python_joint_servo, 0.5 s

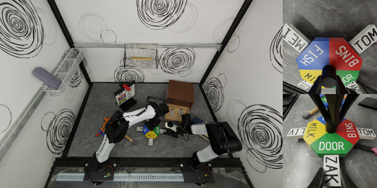R joints 8 89 24 0 -60 -63, 216 -128 36, 9 88 -47, 100 -10 1, 27. L joints -57 121 101 -71 -1 -95, 229 -29 75, 0 2 -100, 63 -78 -1, 26. Camera -137 52 894, 64 -1 -77, 0 -100 1
right.servo_j([0.134, 1.560, 0.411, 0.000, -1.040, -1.091])
right.gripper.move(0.027)
left.servo_j([-0.993, 2.115, 1.770, -1.244, -0.015, -1.659])
left.gripper.move(0.026)

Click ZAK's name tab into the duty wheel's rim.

right.servo_j([0.125, 1.558, 0.409, -0.014, -1.046, -1.105])
right.gripper.move(0.023)
left.servo_j([-0.995, 2.125, 1.783, -1.243, -0.002, -1.661])
left.gripper.move(0.024)
